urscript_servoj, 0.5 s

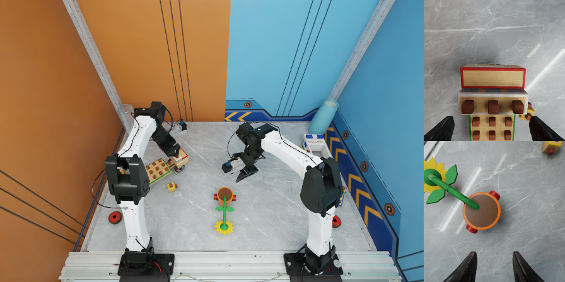R joints 31 115 102 -74 -29 -90, 296 -33 140, -21 43 -88, 86 51 5, 41. L joints -4 119 114 -76 11 47, 433 249 156, 16 -20 -97, -78 -63 0, 85. Camera -135 58 871, 65 1 -76, 0 -100 -1
servoj([0.5382, 2.0048, 1.7772, -1.2959, -0.5053, -1.5649]) # right
rq_move(144) # right
servoj([-0.0633, 2.0691, 1.9977, -1.3296, 0.1903, 0.8157]) # left
rq_move(25) # left

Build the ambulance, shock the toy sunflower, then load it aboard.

servoj([-0.0464, 2.0773, 2.1331, -1.4491, 0.2009, 0.8345]) # left
rq_move(26) # left
